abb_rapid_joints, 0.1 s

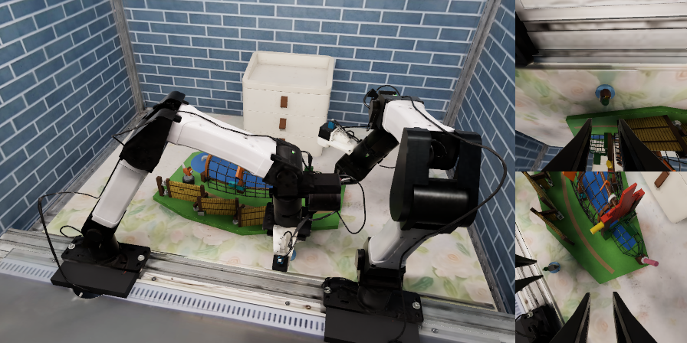R joints 5 68 55 -61 -25 -57, 230 -217 161, 21 44 -88, 90 -44 -1, 29. L joints -83 123 100 -62 -15 98, 97 -115 75, 26 -4 -96, 2 100 -3, 37. Camera -467 -153 704, 77 15 -62, 20 -98 0
T_ROB_R: MoveAbsJ [4.7,68.4,55.1,-61.3,-24.7,-56.7], vmax, fine, tool0;
T_ROB_R: g_MoveTo 29.4;
T_ROB_L: MoveAbsJ [-83.3,123.5,99.7,-62.2,-14.7,98.3], vmax, fine, tool0;
T_ROB_L: g_MoveTo 36.7;

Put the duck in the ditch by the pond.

T_ROB_R: MoveAbsJ [5.8,67.1,55.3,-58.8,-23.3,-49.5], vmax, fine, tool0;
T_ROB_R: g_MoveTo 28.4;
T_ROB_L: MoveAbsJ [-83.3,125.2,99.1,-61.8,-14.8,97.8], vmax, fine, tool0;
T_ROB_L: g_MoveTo 36.1;
